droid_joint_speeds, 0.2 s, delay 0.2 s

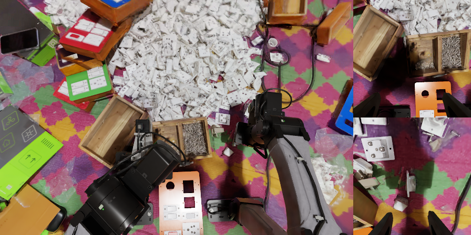R joints -9 80 57 -62 1 6, 241 -228 100, 7 -1 -100, -25 -97 0, 49. L joints -45 63 71 -79 -16 -40, 185 82 228, 41 -2 -91, -4 -100 0, 87. Camera 149 7 769, 25 -1 -97, -4 -100 0

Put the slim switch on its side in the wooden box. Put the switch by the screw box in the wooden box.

[0.00, 0.00, -0.03, 0.03, 0.00, 0.00, 0.47, -0.58, 0.28, -0.07, 0.08, -0.07, -0.64, 0.11]
